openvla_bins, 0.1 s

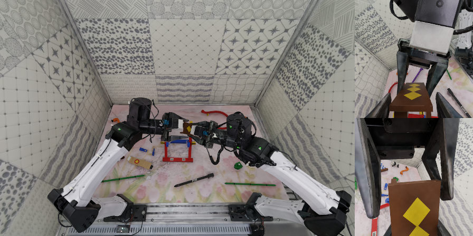R 62 50 624, -84 -17 52, 25 -97 7, 46. L 29 42 587, 97 9 25, -4 98 -20, 61. Camera 881, 0 -64 -77

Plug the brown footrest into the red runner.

128 130 129 131 129 125 0 122 128 126 128 128 128 171
